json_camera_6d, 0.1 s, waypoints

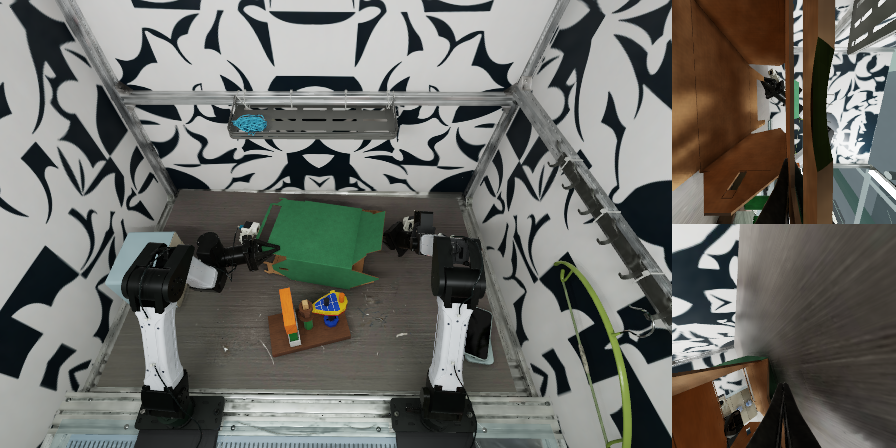R 157 44 1099, -63 -6 78, 43 81 41, 0. L -179 74 944, 98 -16 14, 1 -63 -78, 2. Camera 914, 1 -62 -78
{"right": {"position": [0.157, 0.044, 1.099], "rotation": [0.652, -0.589, 0.478, 0.430, 0.806, 0.407], "gripper": 0.000}, "left": {"position": [-0.179, 0.074, 0.944], "rotation": [-0.216, -0.762, 0.611, 0.012, -0.628, -0.778], "gripper": 0.002}}

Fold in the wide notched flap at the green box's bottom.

{"right": {"position": [0.135, 0.029, 1.084], "rotation": [0.666, -0.577, 0.473, 0.276, 0.779, 0.563], "gripper": 0.000}, "left": {"position": [-0.177, 0.076, 0.944], "rotation": [-0.215, -0.758, 0.616, 0.011, -0.632, -0.775], "gripper": 0.000}}
